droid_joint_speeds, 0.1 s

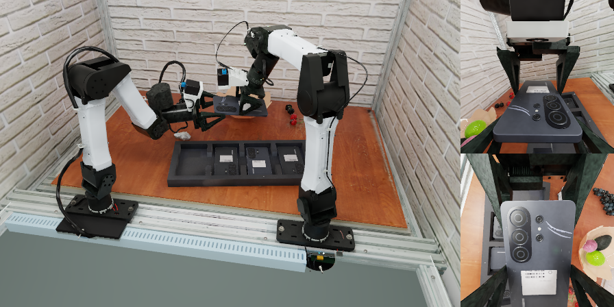R joints 31 100 100 -71 -18 -75, 308 -57 224, 11 43 -90, 94 26 24, 78. L joints -29 99 32 75 47 8, 294 4 211, 25 -96 10, -94 -27 -23, 78. Camera -601 -174 701, 80 13 -59, 16 -99 0

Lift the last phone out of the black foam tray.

[0.00, 0.00, 0.00, 0.00, 0.00, 0.00, 0.54, 0.00, 0.00, 0.00, 0.00, 0.00, 0.00, 0.60]
